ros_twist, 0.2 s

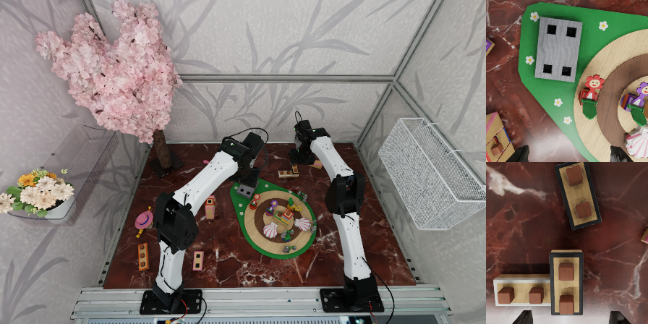R 539 -196 79, 27 2 -96, 4 -100 -1, 54. L 367 49 180, 28 -12 -95, -34 -94 2, 55. Camera -128 68 882, 64 -1 -77, -1 -100 0

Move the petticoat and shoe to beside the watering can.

right_twist: {linear: {x: -0.002, y: 0.000, z: 0.002}, angular: {x: 0.00, y: 0.00, z: 0.00}}
right_gripper: {position: 0.055}
left_twist: {linear: {x: 0.000, y: 0.000, z: -0.003}, angular: {x: 0.00, y: 0.00, z: -0.02}}
left_gripper: {position: 0.056}
